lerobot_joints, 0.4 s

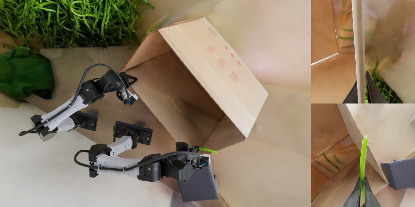R joints -78 78 85 -58 -6 0, 95 -510 468, 25 -59 -77, -95 -29 -9, 5. L joints -42 99 78 -34 13 88, 315 -156 341, 28 -53 -80, -64 51 -57, 8. Camera 372 -441 1367, -14 15 -98, 20 -96 -18
{"right_j1.pos": -78.0, "right_j2.pos": 78.3, "right_j3.pos": 84.8, "right_j4.pos": -57.7, "right_j5.pos": -6.2, "right_j6.pos": -0.1, "right_grip.pos": 6, "left_j1.pos": -41.8, "left_j2.pos": 98.9, "left_j3.pos": 77.8, "left_j4.pos": -33.7, "left_j5.pos": 12.7, "left_j6.pos": 87.6, "left_grip.pos": 9}

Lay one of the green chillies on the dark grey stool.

{"right_j1.pos": -89.6, "right_j2.pos": 83.0, "right_j3.pos": 89.7, "right_j4.pos": -63.0, "right_j5.pos": -8.4, "right_j6.pos": -4.1, "right_grip.pos": 4, "left_j1.pos": -41.8, "left_j2.pos": 98.9, "left_j3.pos": 77.8, "left_j4.pos": -33.7, "left_j5.pos": 12.7, "left_j6.pos": 87.6, "left_grip.pos": 0}
